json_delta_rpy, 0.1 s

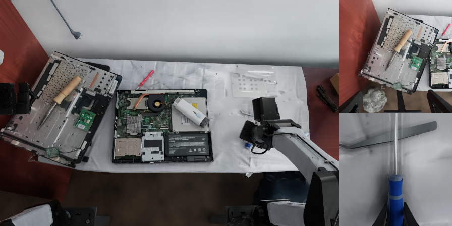R 268 -315 15, 23 -10 -97, -43 -90 -1, 21. L 275 360 304, 47 1 -88, 2 -100 0, 95. Camera 4 5 852, 39 -4 -92, -1 -100 4

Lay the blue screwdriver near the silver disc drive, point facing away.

{"right": {"position": {"x": -1.7, "y": 3.2, "z": 7.2}, "rotation": {"roll": 0.0, "pitch": -0.3, "yaw": 2.3}, "grip": 0.18}}
